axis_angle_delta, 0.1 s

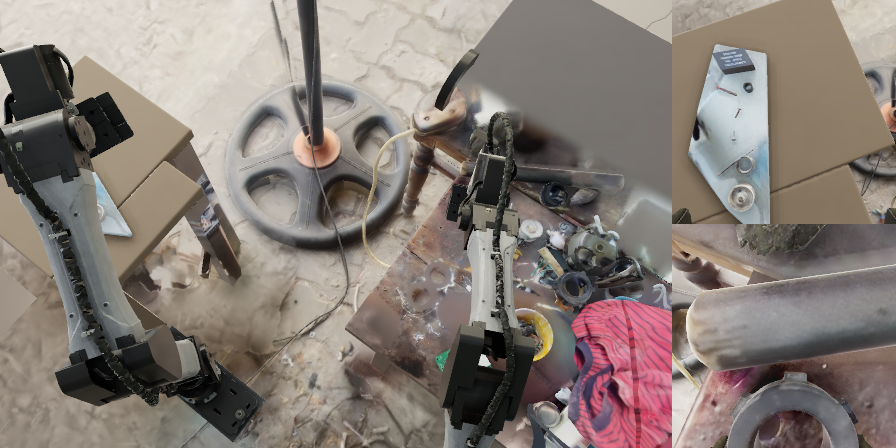R 561 37 16, 48 20 -86, 40 -92 1, 57. L 164 509 336, 20 52 -83, 94 -35 0, 93. Camera 60 -12 1067, 28 21 -94, 60 -80 0

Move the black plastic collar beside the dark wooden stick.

right position: 0.1 -0.3 -0.1; rotation: -0.89 0.31 -0.33 0.3; gripper: 3.2
left position: 0.0 0.0 0.0; rotation: 0.71 -0.54 -0.45 0.1
